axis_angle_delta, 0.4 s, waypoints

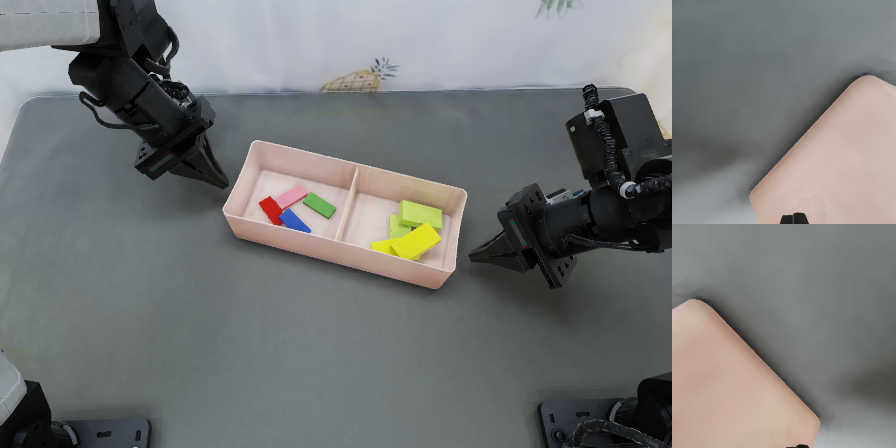R 202 -168 44, 8 60 -79, -76 -48 -44, 0. L 314 152 48, -28 -54 -80, 33 -83 44, 0. Camera -4 25 549, 44 -4 -89, -4 -100 2

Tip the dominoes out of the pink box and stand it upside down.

right position: 1.4 0.8 -1.0; rotation: -0.66 -0.66 -0.36 2.4
left position: 0.0 -1.1 -1.4; rotation: -0.11 -0.90 0.42 1.8
